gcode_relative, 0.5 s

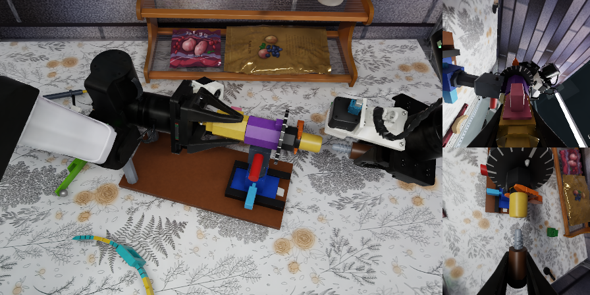R 260 -212 178, 37 34 -86, 92 -25 30, 26. L 313 -23 172, -28 -96 2, 24 -6 97, 38. Camera -30 4 590, 59 -2 -81, -2 -100 1

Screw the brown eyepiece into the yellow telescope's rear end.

T1 G91 G1 X0.5 Y0.1 Z-0.1 A-0.1 B0.1 C-0.1 S0.0
T2 G91 G1 X0.0 Y0.0 Z0.0 A0.0 B0.0 C0.0 S0.0
